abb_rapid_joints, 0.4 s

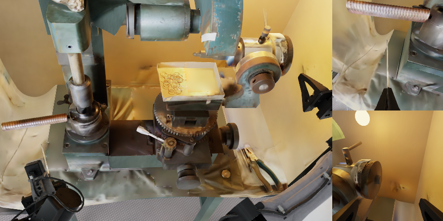R joints -62 78 87 -13 -75 -3, 292 -435 480, 98 22 0, 22 -98 -2, 91. L joints -49 32 19 -29 -52 -42, 224 188 154, 89 20 -40, 26 -96 10, 2. Camera -122 -8 907, 59 -14 -79, -9 -99 11
T_ROB_R: MoveAbsJ [-62.4,77.7,87.1,-12.5,-74.8,-3.0], vmax, fine, tool0;
T_ROB_R: g_MoveTo 90.9;
T_ROB_L: MoveAbsJ [-48.6,31.5,19.1,-29.0,-52.3,-42.3], vmax, fine, tool0;
T_ROB_L: g_MoveTo 1.6;

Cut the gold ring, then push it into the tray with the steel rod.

T_ROB_R: g_MoveTo 92.0;
T_ROB_L: MoveAbsJ [-30.2,40.7,12.8,-12.8,-35.8,-29.3], vmax, fine, tool0;
T_ROB_L: g_MoveTo 0.0;
